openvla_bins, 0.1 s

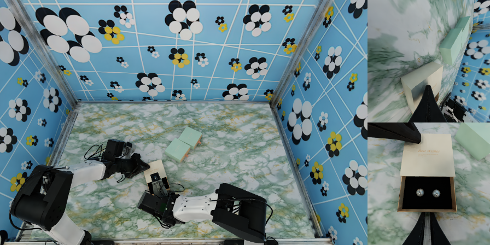R -93 310 877, -21 3 98, 94 -27 21, 10. L -163 197 927, 69 18 70, 63 -61 -47, 0. Camera 905, 1 -61 -80

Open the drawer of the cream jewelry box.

128 128 128 128 128 128 11 128 128 128 128 128 128 0
